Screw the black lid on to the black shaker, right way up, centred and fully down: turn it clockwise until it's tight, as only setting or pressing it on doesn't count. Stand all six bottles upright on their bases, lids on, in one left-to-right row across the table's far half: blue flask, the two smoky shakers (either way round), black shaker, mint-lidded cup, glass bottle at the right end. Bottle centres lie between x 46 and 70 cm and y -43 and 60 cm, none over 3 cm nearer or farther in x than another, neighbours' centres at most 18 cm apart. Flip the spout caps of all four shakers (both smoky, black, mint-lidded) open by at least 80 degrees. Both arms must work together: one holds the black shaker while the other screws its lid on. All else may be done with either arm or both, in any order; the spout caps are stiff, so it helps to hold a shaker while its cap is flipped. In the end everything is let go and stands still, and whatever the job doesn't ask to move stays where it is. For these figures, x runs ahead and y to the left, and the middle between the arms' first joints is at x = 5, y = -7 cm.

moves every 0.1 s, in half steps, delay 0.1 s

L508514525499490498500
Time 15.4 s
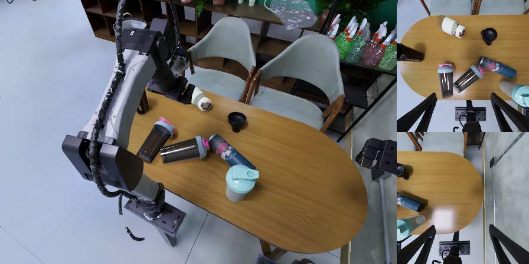C551 R612601311523587543590498456093 L487603374520589542590501456093

L519528549498480496500
L525542572498470494500
L522538560497474497500
L521536563500470496500
L520532566502468495500
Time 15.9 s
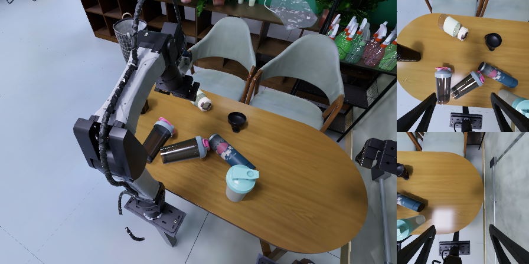C551 R612601311523587543590498456093 L491609383517589541594499465093

L524540575502464495500
L518536562500470496500
L520538561503468497500
L521536563505466496500
L525544572504462494500
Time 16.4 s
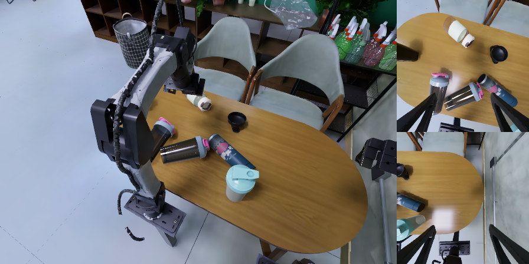C551 R612601311523587543590498456093 L495616395512589544598496481093

L517540560500470496500
L517538560503468497500
L520532566507466495500
L526534576510462493500
L520524561508470494500
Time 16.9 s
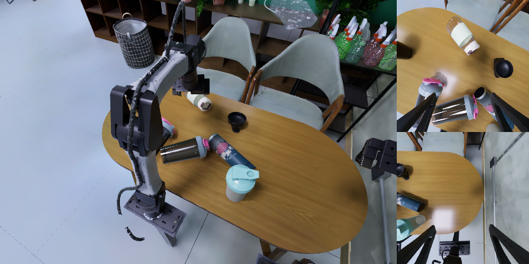C551 R612601311523587543590498456093 L499626406506590544600494499093

L517526560508468494500
L517526565510464493500
L524534575511462495500
L524548577508458494500
L522552576510456493500
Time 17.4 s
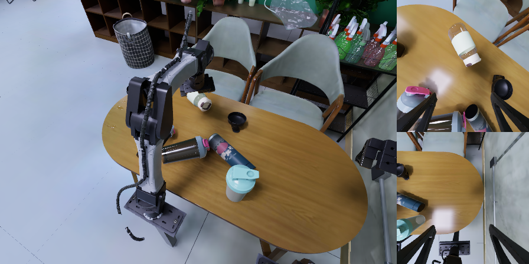C551 R612601311523587543590498456093 L503634418500588547598490517093

L517544569510458493500
L511540565513458494500
L509536561513458494500
L508534553511462495500
L505528541509468496500
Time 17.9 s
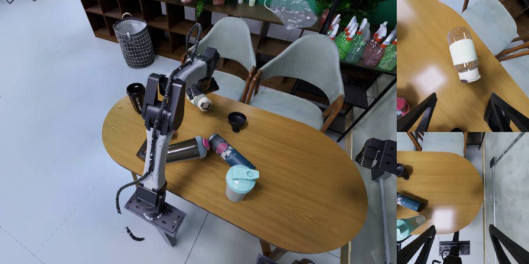C551 R612601311523587543590498456093 L507645429493587549591486539093

L499524533507472497500
L496520526506474499500
L495518524506476499500
L495518519504480500500
L496518517504482500500
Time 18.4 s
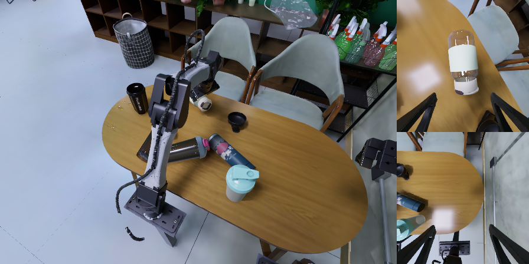C551 R612601311523587543590498456093 L507650435488586550584482551093

L496516517505484502500
L496516517503484503500
L496516517503484503500
L497512512503488503500
L496510506502492504500
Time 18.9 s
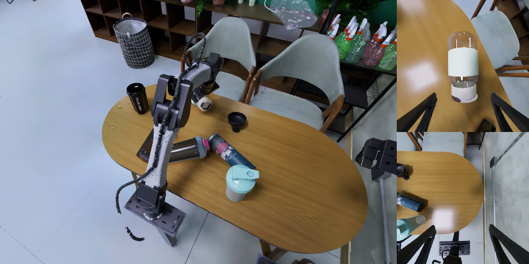C551 R612601311523587543590498456093 L507653437486585551579479557093

L497506503500494504500
L496506502500494504500
L496506502500496504500
L495508498498496505500
L495508498
